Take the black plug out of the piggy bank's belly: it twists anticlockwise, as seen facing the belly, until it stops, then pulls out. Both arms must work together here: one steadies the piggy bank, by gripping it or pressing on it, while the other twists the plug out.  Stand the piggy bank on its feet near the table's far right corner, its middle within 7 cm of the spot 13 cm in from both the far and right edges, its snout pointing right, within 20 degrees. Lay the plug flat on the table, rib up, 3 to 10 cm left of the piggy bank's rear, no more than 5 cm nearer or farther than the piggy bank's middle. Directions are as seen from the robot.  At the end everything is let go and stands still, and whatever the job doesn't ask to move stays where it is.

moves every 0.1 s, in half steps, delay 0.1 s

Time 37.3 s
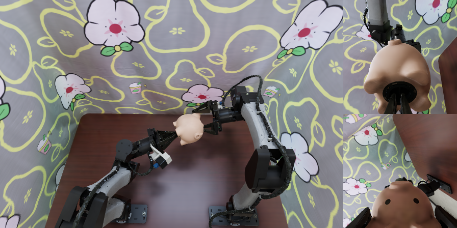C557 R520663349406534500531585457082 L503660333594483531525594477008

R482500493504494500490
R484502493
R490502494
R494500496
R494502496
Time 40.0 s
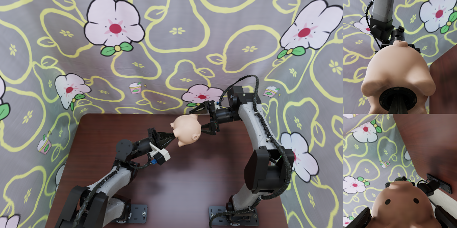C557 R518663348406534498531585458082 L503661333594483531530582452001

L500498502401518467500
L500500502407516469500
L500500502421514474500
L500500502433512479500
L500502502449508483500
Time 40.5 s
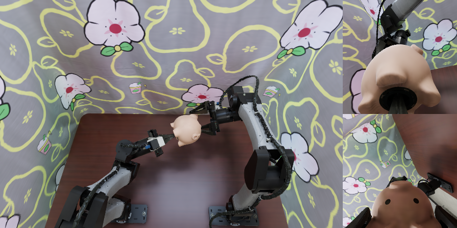C557 R518663348406534498531584456082 L503660333594482531535539415001

L500500500500500500500
L500500500500500500500
hold
hold
hold
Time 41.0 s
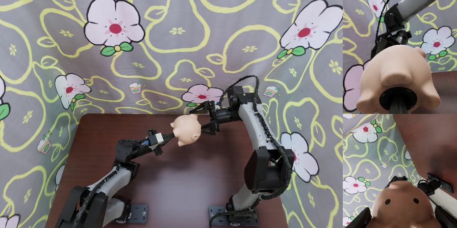C557 R518663348406533498531585457082 L503660333593482531535533413001

L500500500492502498500
L500500500486502495500
L500500500480504493500
L500500500476504493500
L500500500472506491500
L500500500472506491500
L500498500476504491500
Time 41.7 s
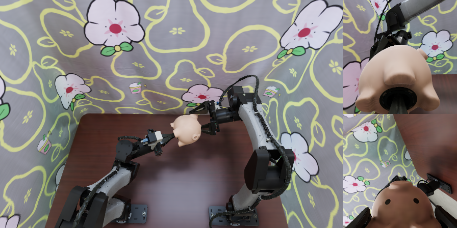C557 R518663348406533498531586460082 L503661333594483531534522409001

L500498500478504491500
L500496500478504491500
L500500500500500500500
L500500500500500500500
hold
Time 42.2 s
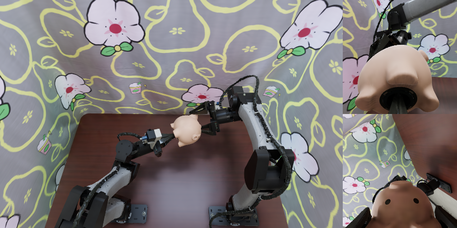C557 R518663348406534498532585458082 L503661333594483530533517407001

hold
L500500500508498502500
L500500500516496505500
L494500498516496505500
L488502495512498505500
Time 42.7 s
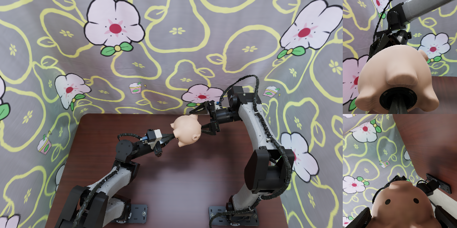C557 R518663348406534498532586460082 L503661333594483531534520408001

L486500493510500502500
L484500491508500502500
R504498500494502502490 L481498489508500500500
R506498502494504502490 L478498491506498500500
R508498502494504502490 L476498491506498500500
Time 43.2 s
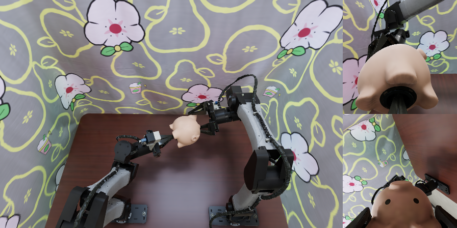C557 R517663348406535497533586461082 L501662332594483530533523408001

R506498502 L478498491
R504496502 L480500491
R504496502 L489502487
R502496502 L495502488
R500496502 L497502488
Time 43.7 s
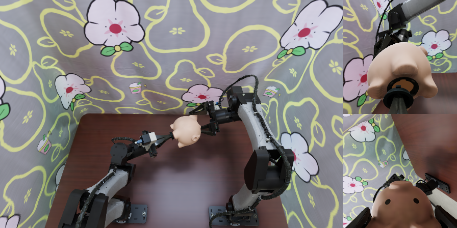C557 R518663348406535497533585459082 L498662332593483531535524409001

R498496504 L496502490
R498498502 L496502492
L496502492
L498502494
L498502496
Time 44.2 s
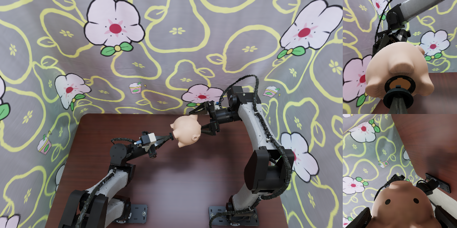C557 R518663348406535497533585458082 L497662331594483530534525409001

hold
hold
hold
hold
R520502507496506492490 L496504500488496505500
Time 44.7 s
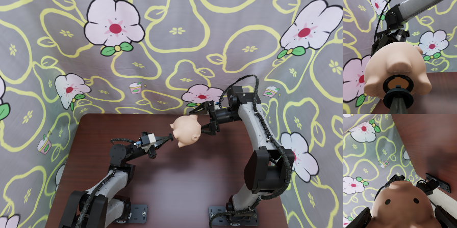C557 R518663348406535498533585459082 L497662331594483530533525409001

R539506514491514480490 L492508502477490513500
R555512517486522467490 L492514504467486518500
R561522513480526459490 L495524514459482522500
R564532507476526453490 L497540526449480526500
R568532505476528451490 L499552528445478529500
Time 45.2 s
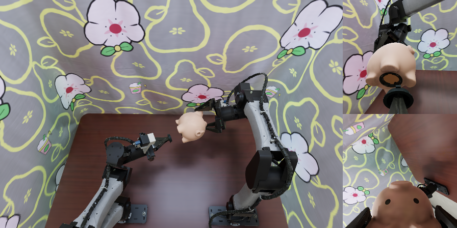C557 R526664352412546506537577449082 L496660330592493538538516409001

R572530503478528449490 L501554522446478531500
R576532504478530449490 L503554518450480532500
R580534502479532447490 L503554516452480534500
R584534502479532447490 L503552516454480534500
R588536502481532447490 L503548516458480534500
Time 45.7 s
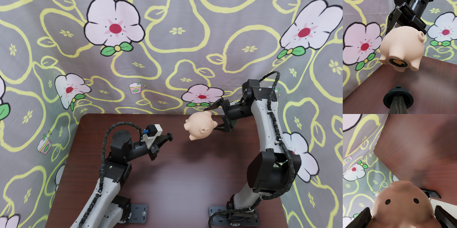C557 R538669354428568513544559433082 L497666333586520546548497412001

R590536504481532447490 L503552516458480534500
R592540504481534445490 L505552516460480534500
R594544505481534445490 L505546518462482534500
R596548507481534445490 L507544520464482534500
R598550509481536445490 L507542522466480534500
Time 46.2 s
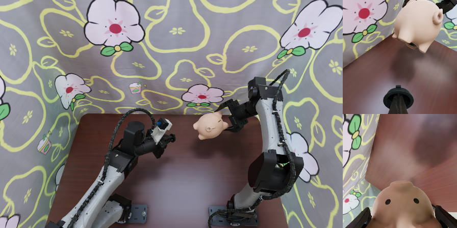C557 R550674355448584516544542421082 L499675336576546546557486419001

R597550513483536445490 L511544521466480534500
R597552515485536445490 L511546521466480534500
R597552517485536445490 L513546525468482536500
R597552515485538443490 L513548525468482536500
R594556513485538443490 L517550527468482536500
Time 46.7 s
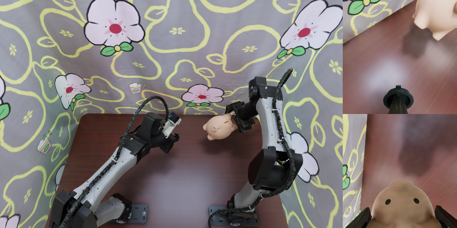C557 R564683358477596514534521409082 L503685342557572538569482430001

R592556510485538443490 L517552525468482536500
R588556506485538441490 L519554525468484536500
R582558506485538441490 L521556525468484536500
R574556504485538441490 L523558525468484538500
R570554503485538439490 L523562525468486538500
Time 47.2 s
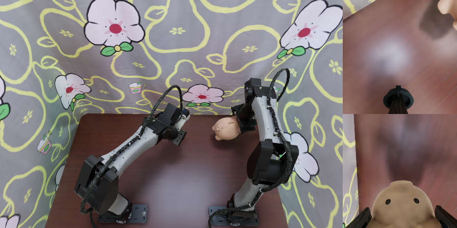C557 R575692360503600508518507402082 L509696349537589526579484440001

R566556503489534443490 L523562521470486539500
R560556503490528449490 L517556515472488537500
R556550501492522456490 L512548509476490533500
R548534500494514464490 L506538502479492527500
R538522498495508470490 L502532498483494523500
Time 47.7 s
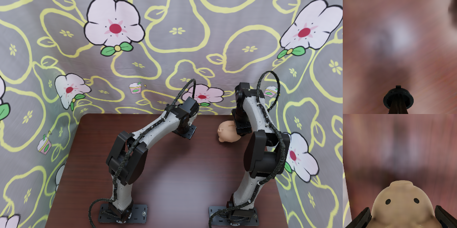C557 R580701362521598501504500400082 L515706355521597515585490448001

R532514494497504476490 L502528496485496521500
R528512491495502478490 L504524494487498519500
R529510489495502480490 L504522494487500517500
R526508491495502480490 L502520494487500515500
R527510489495502480490 L500522492487500515500
